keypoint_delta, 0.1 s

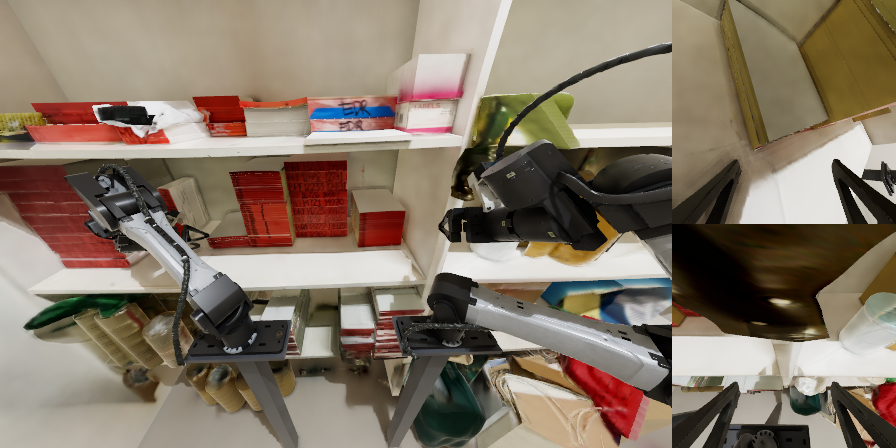R 279 219 356, -1 55 84, 100 -1 2, 93. L -496 385 554, 61 46 65, 73 -64 -24, 91. Camera 443, -1 50 86, 100 2 0

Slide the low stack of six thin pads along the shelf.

R500500500 L502503501503485502501496506
